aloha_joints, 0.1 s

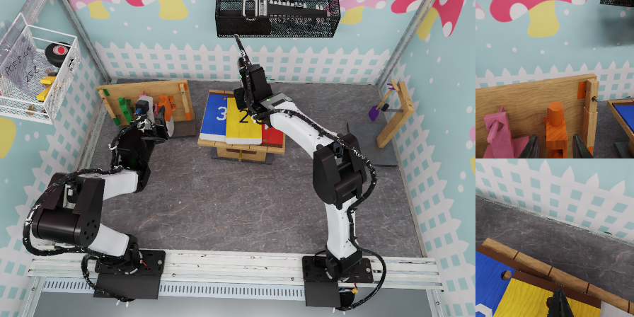R joints 32 118 100 -16 14 3, 523 -21 200, 80 23 -56, 33 -94 8, 0. L joints -8 86 28 58 -1 1, 421 248 212, 99 -12 -1, -12 -99 -1, 29. Camera -139 -19 922, 48 2 -87, 4 -100 0
[-0.137, 1.496, 0.488, 1.005, -0.009, 0.009, 0.30, 0.563, 2.056, 1.740, -0.281, 0.237, 0.060, 0.00]

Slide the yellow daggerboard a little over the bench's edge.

[-0.138, 1.475, 0.488, 0.988, -0.010, 0.006, 0.31, 0.538, 2.149, 1.889, -0.482, 0.194, 0.118, 0.00]
